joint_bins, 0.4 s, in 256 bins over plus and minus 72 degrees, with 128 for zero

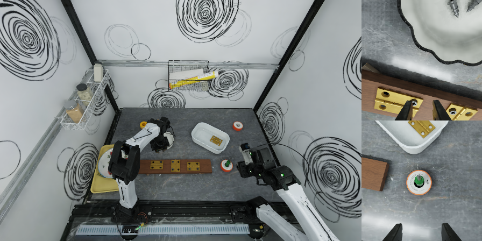R joints 18 42 49 -64 3 5, 188 -251 180, 53 12 -84, 22 -98 0, 45. L joints -22 108 84 -69 0 -41, 318 179 83, -3 1 -100, 35 -94 -2, 24. Camera -122 74 900, 64 -2 -77, 0 -100 2

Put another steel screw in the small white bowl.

128 128 128 128 128 128 128 125 120 115 133 128 139 68
